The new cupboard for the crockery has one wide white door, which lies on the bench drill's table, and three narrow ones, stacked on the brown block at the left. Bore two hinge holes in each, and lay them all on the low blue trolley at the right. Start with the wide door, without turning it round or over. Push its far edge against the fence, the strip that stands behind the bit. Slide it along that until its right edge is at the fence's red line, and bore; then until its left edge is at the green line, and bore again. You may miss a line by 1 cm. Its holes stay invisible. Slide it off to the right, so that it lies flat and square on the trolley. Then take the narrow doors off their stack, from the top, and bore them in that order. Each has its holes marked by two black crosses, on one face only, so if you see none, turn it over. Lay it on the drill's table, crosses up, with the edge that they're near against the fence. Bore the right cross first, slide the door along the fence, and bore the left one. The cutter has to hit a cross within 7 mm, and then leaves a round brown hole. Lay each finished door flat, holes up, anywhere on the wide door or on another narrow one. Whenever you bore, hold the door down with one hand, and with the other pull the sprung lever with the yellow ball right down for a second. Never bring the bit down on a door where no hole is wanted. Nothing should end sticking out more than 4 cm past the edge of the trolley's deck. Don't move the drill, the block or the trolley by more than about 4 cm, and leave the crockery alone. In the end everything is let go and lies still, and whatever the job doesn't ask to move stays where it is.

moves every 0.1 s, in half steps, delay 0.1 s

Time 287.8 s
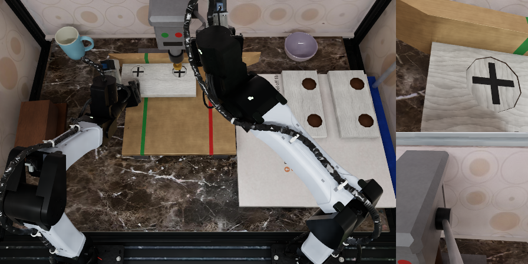C568 R508634365491525596600500510032 L447708373513553583597475500060

L468488490504516530500
R500534484506500501490 L468502492506508526500
R500568469510500500490 L469516494504502520500
R500610462513500500490 L469530494503496516500
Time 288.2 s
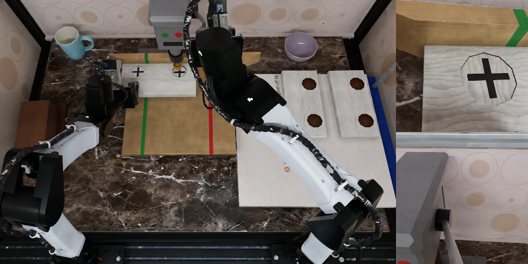C568 R508635364491522597600500509032 L447708372518554583598483490060

R501640463510500500490 L471542493502494512500
R500656477506498501490 L469546494500492510500
R496664488503496500490 L471550493496490511500
R496654498499494498490 L468554490493490511500
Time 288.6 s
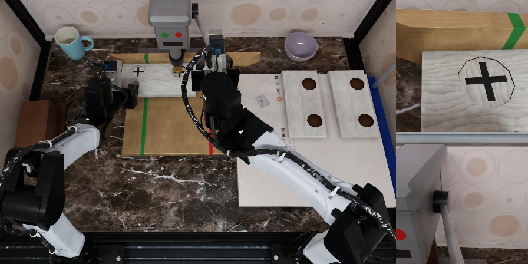C568 R508648359493508599600500507032 L447707373519550585598485487060

R494650502496494498490 L469558487490490510500
R493644508490492498490 L469562484488490510500
R493642511486492496490 L469566484486490511500
R493640511483490495490 L466570481486490511500
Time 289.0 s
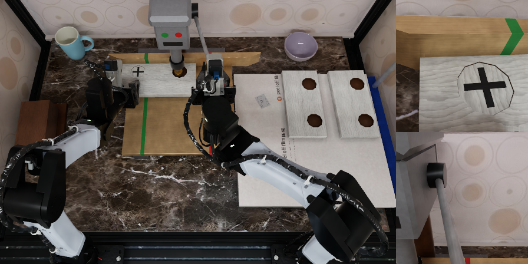C568 R508663359495501600600501505032 L447707374519547586598485486060

R492644509479488494490 L468574480483490511500
R492646506478488492490 L467578478483488511500
R492664506472486491490 L467582478480488511500
R491678508467486488490 L467586475480488511500
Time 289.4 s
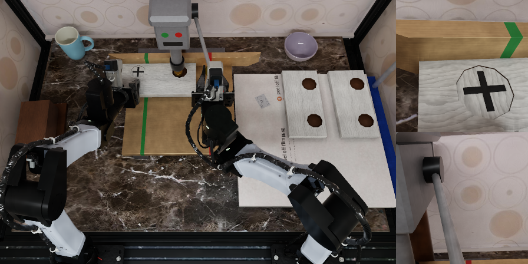C568 R509666360496492600600504504032 L447707375520545587598485486060

R491690508460486486490 L467590472479488512500
R491698508455486482490 L467594472477490513500
R491708508450484479490 L467596472474490513500
R489708509446484477490 L466602471474490513500
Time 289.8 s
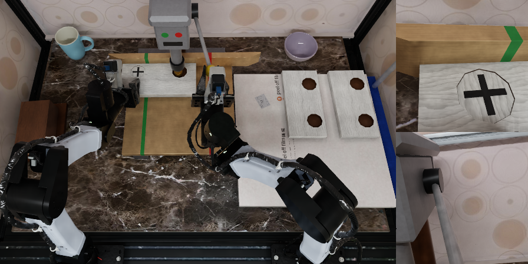C568 R509666360498483598600509504032 L447707376520542588598484486060

R489708509442484473490 L466604468472488513500
R489708509440484471490 L468600467472488513500
R489708509439484469490 L468598464470488514500
R489708509438484468490 L467592462469488515500
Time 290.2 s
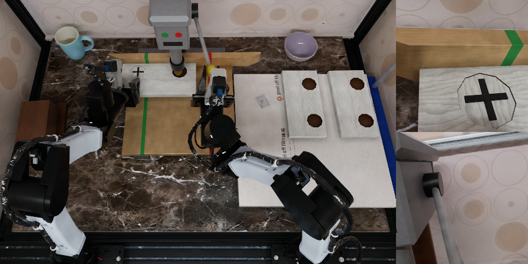C568 R509666360498480598599512504032 L447707376520540589598484485060

R489708509438484468490 L465588464469488515500
R489708509438484468490 L465586464469488515500
R489708509438484468490 L465582464469488515500
R490640498438484468490 L465578464469488515500
R491572486438484468490 L464574465469488515500
R493520482435484468490 L464570465469488515500
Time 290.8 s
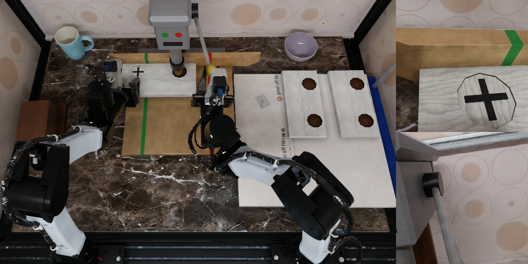C568 R509666360498483598599512504032 L447707376520541589598484485060

R494470479442484467490 L465566464470488514500
R495434484448484468490 L465544464470488514500
R496408488454482468490 L465522464472488513500
R498404504458482470490 L465500464469480497500
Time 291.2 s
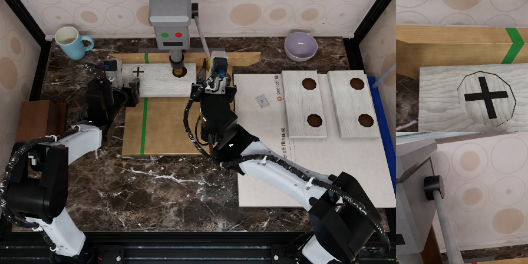C568 R509655358498501600599511501032 L447707376520544588598484486060

R497416515459478472490 L466478468474470480500
R497450518460478476490 L469496481481472482500
R497470518463478476490 L470510498491476489500
R498492510467478478490 L472506507499482496500
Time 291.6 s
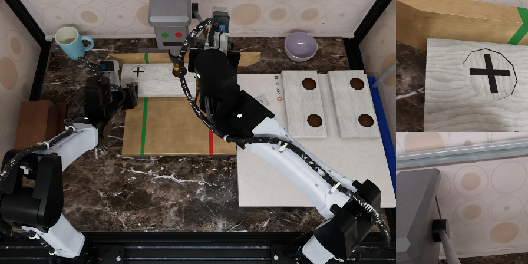C568 R509635364499511599600509500032 L447708371519554582597476494060

R495502504472478481490 L474504509501484502500
R497502503482478484490 L474502509503486503500
R497500503489478486490 L474502509503486503500
R497500503491478486490 L474502509504486505500
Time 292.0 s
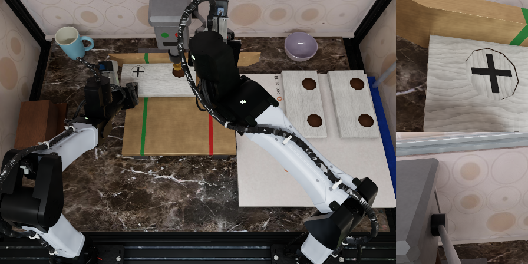C568 R509634364498521598600506500032 L447708371519555582596473496060

R497500503494478487490 L474502509504486505500
R497500503494478487490 L483502517502488506500
R497500503494478487490 L496502524501490504500
R497500503494478487490 L512502521501492504500
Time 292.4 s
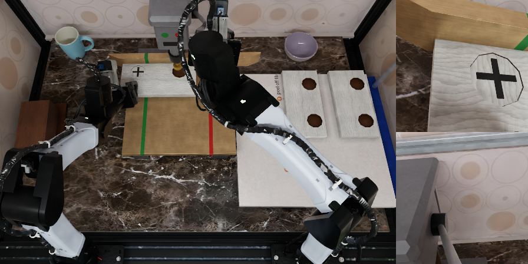C568 R509634364498522598600506500032 L446708373517554583596473498060

R497500503494480487490 L523502510500494503500
R497500503494480487490 L548504499
R497500503494478487490 L570504497
R497500503494478487490 L588502498
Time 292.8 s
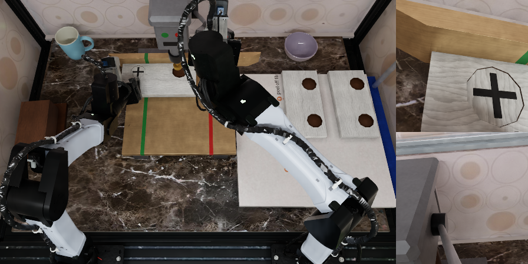C568 R509634364498522598600506500032 L447708376511553584597475503060

R497500503494478487490 L606504497496506498500
R497500503494478487490 L614504495496508495500
R497500503494480487490 L610504493496508495500
R497500503494480487490 L602504492495506497500
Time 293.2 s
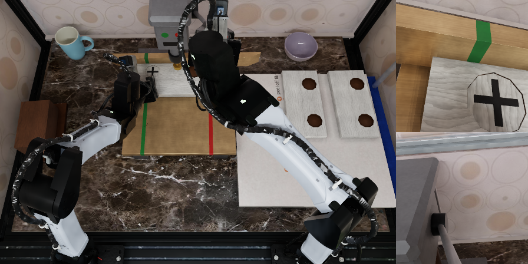C568 R509634364498522598600506500032 L461708377509552585597477504061

R497500503494478487490 L600504493495506497500
R497500503494478487490 L586504492495506497500
R497500503494478487490 L575504491497506497500
R497500503494478487490 L554506490497506497500
